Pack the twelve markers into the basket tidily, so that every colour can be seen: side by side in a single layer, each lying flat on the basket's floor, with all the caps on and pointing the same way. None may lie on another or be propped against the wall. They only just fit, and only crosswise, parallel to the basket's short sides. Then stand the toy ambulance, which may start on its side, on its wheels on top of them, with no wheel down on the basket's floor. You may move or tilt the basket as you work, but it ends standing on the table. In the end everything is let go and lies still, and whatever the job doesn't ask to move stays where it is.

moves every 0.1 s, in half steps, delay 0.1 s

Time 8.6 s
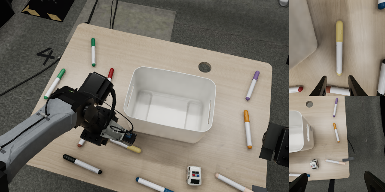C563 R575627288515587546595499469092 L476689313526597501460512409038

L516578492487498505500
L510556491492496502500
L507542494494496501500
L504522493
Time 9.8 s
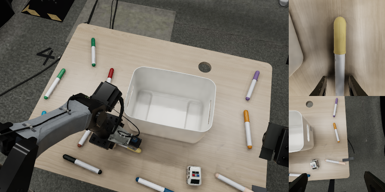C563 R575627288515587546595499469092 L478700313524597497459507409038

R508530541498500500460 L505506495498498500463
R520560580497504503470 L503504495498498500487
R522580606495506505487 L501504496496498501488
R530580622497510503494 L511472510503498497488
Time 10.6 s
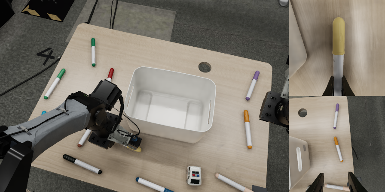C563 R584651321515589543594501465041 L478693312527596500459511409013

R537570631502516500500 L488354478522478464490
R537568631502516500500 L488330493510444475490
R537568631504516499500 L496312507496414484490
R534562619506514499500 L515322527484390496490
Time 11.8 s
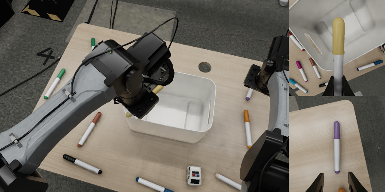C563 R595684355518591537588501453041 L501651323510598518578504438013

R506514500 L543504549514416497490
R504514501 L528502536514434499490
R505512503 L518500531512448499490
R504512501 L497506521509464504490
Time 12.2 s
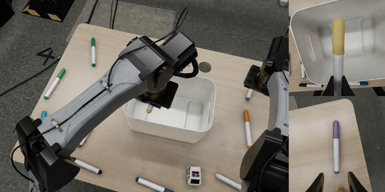C563 R595684355518591536588501453041 L508655328503598522594505467013

R505512503 L483512516504476507490
R505512503 L483508513504484507490
R505512503 L486506510504490507490
R505512503 L487506507504492507490
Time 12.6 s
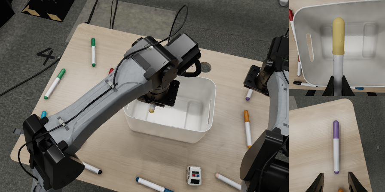C563 R595685355518591536588501453041 L508655329501597522596505474013

R505510503 L487506507504494507490
R505510503 L487506507504494507490
R503508503 L490502509506494507490
R503504503 L490502509506494507490
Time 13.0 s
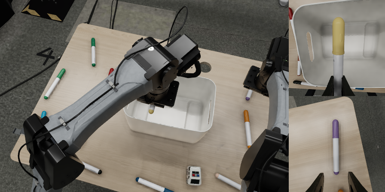C563 R595686355518592535588501453041 L508656329500598522596505474013

R503502503 L490500509505494505490
R503502503 L490500511505494505490
R503502503 L490500509505494505490
R503502503 L490500509505494505490
R503502503 L490500509505494505490
R503502503 L492498510505496505490
R503502503 L492498510505496505490
R503500503 L494498508505496505490
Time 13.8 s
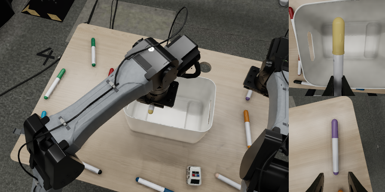C563 R596686355519592535588500452041 L507656329499598522597506475013

R503498503 L494498508505496503490
R501496504 L494498508505496503490
R501496504 L494498508503496503490
R501496504 L496498507505496503490
R501496504 L496498507
R501496504 L496498507
R501496504 L496498507
R501496504 L496498507
R501496504 L496498507
R501496504 L496498507
R509522518 L489528513506496507490
R516546531 L481558521507496513490
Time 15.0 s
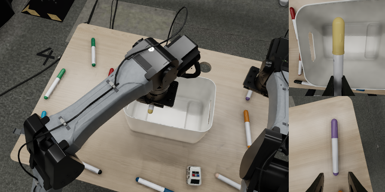C563 R596687356519592535588500452041 L508658330499597523597507476013

R517564535 L472588519504494517490
R514566530 L470594522506494515490
R510542524 L468598522505494513490
R507522519 L464600521503494514490
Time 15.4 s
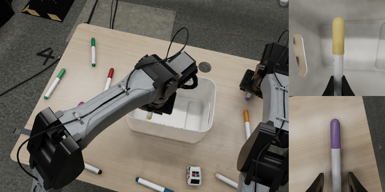C563 R598700360518592533588500452041 L506677332493597523596513477013

R500500500500500500500 L500500500500500500490
R500500500 L500500500500500500490
R499500496 L510486508505500495490
L507492511505500495490
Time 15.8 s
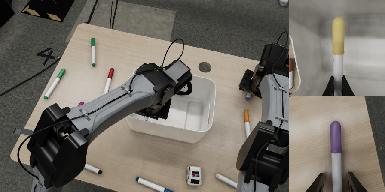C563 R598700361519592534588500452041 L505682332491597522597514478013

L499494502
L499494502
L500494502
L500492502
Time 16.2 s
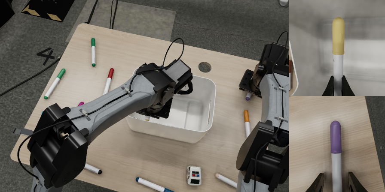C563 R598700361518592534588500452041 L505682332492597522597513478013

L500492502
L491516506504500501490
L482538511505498503490
L475554508503498505490
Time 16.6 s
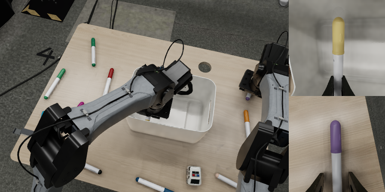C563 R598700361518592533588500452041 L505686332492597522597513478013

L474554511503498505490
L478546512503498505490
L484540510502500508490
L488532509504500507490
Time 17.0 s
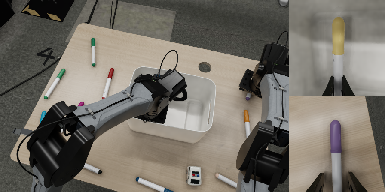C563 R598700361518592533588500452041 L503694332492597523597513479013

L488530509502500508490
L487518507501500506490
L490510509
L490504509
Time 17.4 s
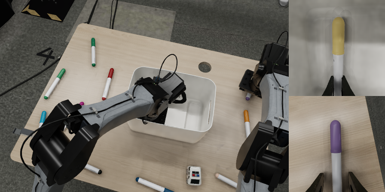C563 R598700361518592533588500452041 L503697332492597523597513479013

L490504509
L490502509
L490502509
L490502509
L490502509
L490502509
L490502511
L490502511
L492502508
L494502508
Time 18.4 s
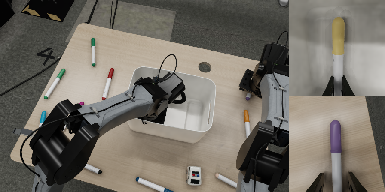C563 R598700361518593533588500452041 L502697332491597523597514479013

L494502508
L494502508
L494502508
L494502508
L495502505
L497502505
hold
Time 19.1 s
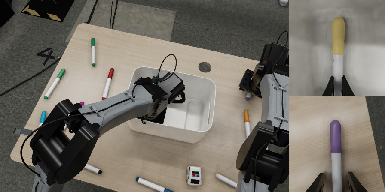C563 R598700361518593533588500452041 L502697333490597523597515479013

hold
hold
hold
R500500500502500500460 L500500502500500500514
R500500500502500500460 L500498502500500500509
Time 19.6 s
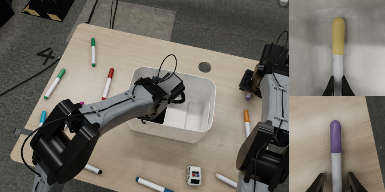C563 R598700361518592533588500452015 L502698333490597523596516479015

R498500499502500500486 L513462511507500494506
R498502499500500500488 L526424520512500489500
R501468504504500499488 L527390518512500489500
R505436511509500496488 L526368514512500489500
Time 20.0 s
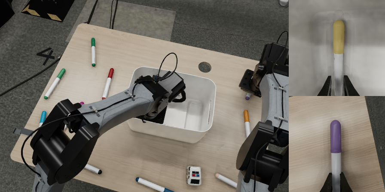C563 R598700361518593533588500452013 L502693334489597524596516479022

R484392510514500497490 L518342506510500489500
R464360505514498497490 L513316503511500487500
R427350481508498500490 L493314520512500483500
R398328478510498500490 L471324532510500481500
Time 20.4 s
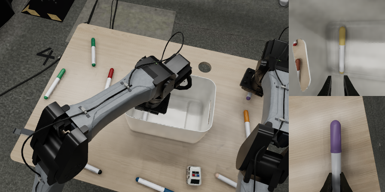C563 R594693357516594529588499452013 L502672335488597523596517479022

R382310474514498499490 L432346548509502477500
R385320467516498500490 L412362559510504473500
R387340460516500500490 L398446554505506478500
R387356452513500503490 L399512548501506481500
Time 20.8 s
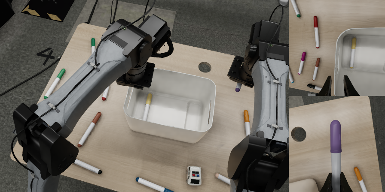C563 R575668353515593533590501456013 L487655347495596526598510484022

R372368449511496503490 L408562535497508486500
R361372454513494503490 L420584528495508489500
R353406448507490502490 L440586523495508489500
R351438438501488504490 L453576518497508488500
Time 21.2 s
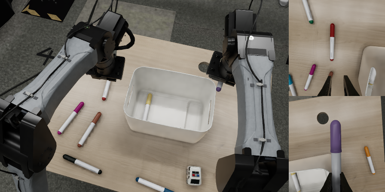C563 R551655346511595531593502463013 L470673357497597524599506486022

R353456431499488502490 L474556513500508490500
R356468429497486503490 L487550507500508490500
R371474437500486502490 L502538500498508492500
R387474442502488501490 L507532494496508493500
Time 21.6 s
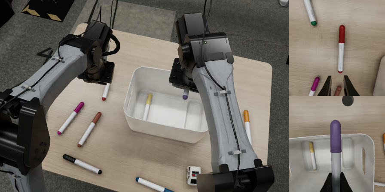C563 R525654336506596527597501474013 L465682360500596526599504485022

R414480451504492501490 L516520490495506495500
R432486459504496501490 L520512489495506495500
R457490469 L520504489497506495500
R472488480509502502490 L518502489497506495500
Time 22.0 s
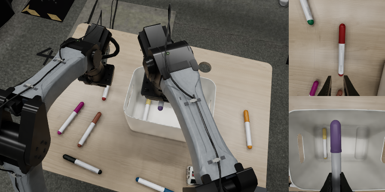C563 R512656331505597524598500481013 L465685360501597525599504483022

R495488487507504502490 L516502492497504495500
R506490492504506501490 L515502492497504495500
R509484494506506500490 L515502492497504495500
R507480494506504500490 L516502492499504494500
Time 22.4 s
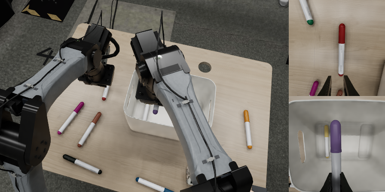C563 R510659330505597523598500480013 L465685360501597525598504483022

R507480494506504500490 L516502492499504494500
R507480494506504500490 L514502490497504495500
R507480494506504500490 L514500490497504495500
R507480494506504500490 L516498490497504495500
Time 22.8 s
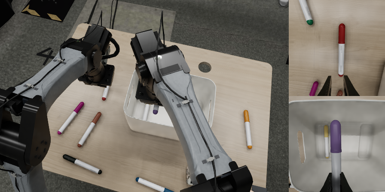C563 R511659330506597523598499479013 L465685360501597525598504483022

R507480494506502500490 L516498490497504495500
R507480494506502500490 L516498492497502495500
R505480495506502500490 L515498492497502495500
R505480495506502500490 L515498492497502495500
R505480495506502500490 L515498492499502494500
R505480495506502500490 L515498492499502494500
R507480494506502500490 L515498492497502495500
R507480494507502502490 L514500490497502495500
R503480495507502502490 L516498492499502494500
R501482496505502503490 L515498492497502495500
R501484496 L514498490497502495500
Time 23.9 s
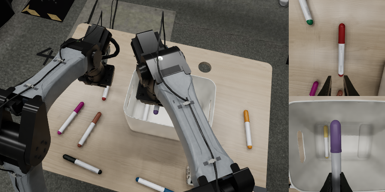C563 R511658330506597524598499479013 L465685360501597525598504483022

R501484498 L515498492499502494500
R501484498 L516498492499502494500
R501484498 L514498490497502495500
R501484496 L515498492497502495500
R501484496 L515498492499502494500
R501484496 L516498492499502494500
R501484496 L515498492497502495500
R499484496 L515498492497502495500
R499486496 L515498492497502495500
R500490498 L515498492499502494500
R500496498 L515498492499502494500
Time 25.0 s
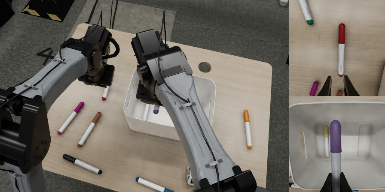C563 R511657330505597525598500479013 L465685360501597525598504483022

R500496498 L515498492497502495500
L515500492497502495500
R497528503502502500507 L522526497496504491518
R494562510 L528552503495504489518
R492598510 L526568504493504489509
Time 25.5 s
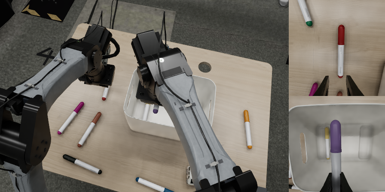C563 R510660331505596528597502478014 L466687362503596527598502482039

R492618508 L522572497490504492500
R493620504498502499500 L519556495492504494500
R492618500 L517542496494502493500
R494606493493502498500 L515530494497502495500
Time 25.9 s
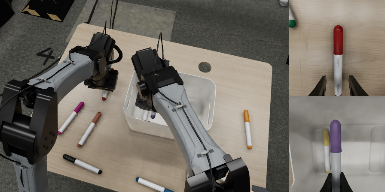C563 R510679334504596529597503477014 L467698363504597524598501482039

R496594493493500498500 L515524492497502495500
R496584493493500498500 L512516491497502495500
R497580488491500496500 L512508491497502495500
R497572488488500495500 L508504492497502497500
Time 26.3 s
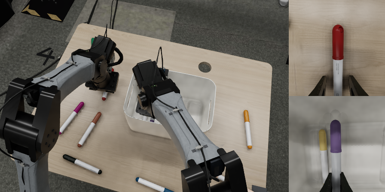C563 R509688334504595531597504476014 L467700363504597524598501482039

R496566491491498496500 L505504495498502500500
R496554493491498496500 L505504495
R497546488491498496500 L507504494
R496538491491498496500 L507502494
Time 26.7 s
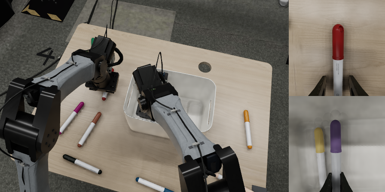C563 R510691334504595530597504475014 L467700363504597524598501482039

R496538491493498496500 L507502494
R496536491493498496500 L507502494
R496536491493498496500 L507502494
R496536491493498496500 L507502494
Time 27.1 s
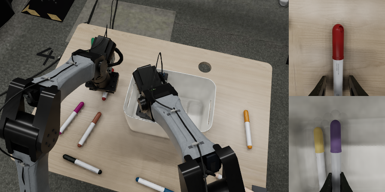C563 R510691334504595530597503476014 L467701363504597524598501482039

R496536491491498496500 L507502494
R496536491491498496500 L505502495
R496534491493498496500 L503502495
R496534491493498496500 L503502495
R496534491493498496500 L503502495
R496536491491498496500 L501502498
R496536491491498496500
R496530493493498498500
R499524494
R499522494
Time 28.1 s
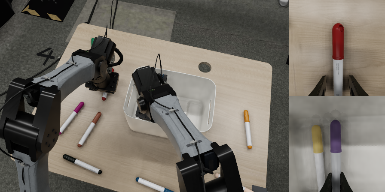C563 R509693333505596529597502476014 L467701363503597524598501482039

R497520495
R497520495
R497520495
R497520495
R497518497
R497518497
R497518497
R497518497
R497526495493498498500
R497532497491498498500
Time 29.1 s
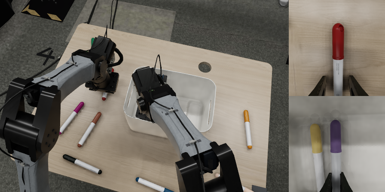C563 R509695333505596527597501476014 L467701363503597524598501482039

R498524499493498498500
R498514499
R498514499
R498514500
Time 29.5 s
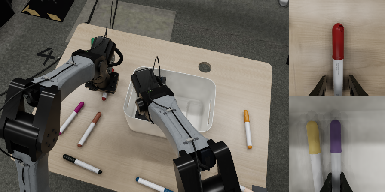C563 R509696333506596526597500476014 L467701363503597524598501482039

R498508500498498500500
R498504500
R498504499
R498504499
R498504500
R498504499
R498504500
R498504500
R498504500
R498504500
R498504499
R498504500
R498504500
R498504500
R498504500
R498504500
R498504500
R498504499
R500504498
R500504498
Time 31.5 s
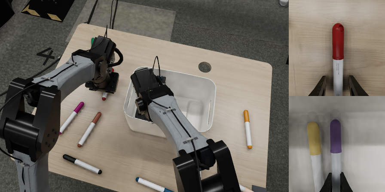C563 R509696333506596527597500476014 L467701363504597524598501482039

R500504498
R499504496
R499504496
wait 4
R500502498498500500514 L501500498500500500461
R499502496498500500508 L500500498500500500461
R495456512509502504500 L498500500500498500485
R491410529518502506500 L498500500500498500488
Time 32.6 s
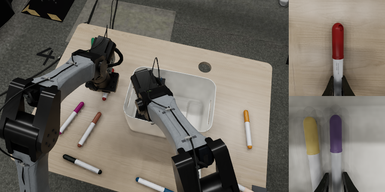C563 R509698332506597524597500477022 L468701363504597524598500481013

R490376527518502506500 L503462514508498498488
R490348527520502507500 L509422527516498496488
R502322516520502507500 L516390523516498496490
R511296512522500507500 L524364521517496496490
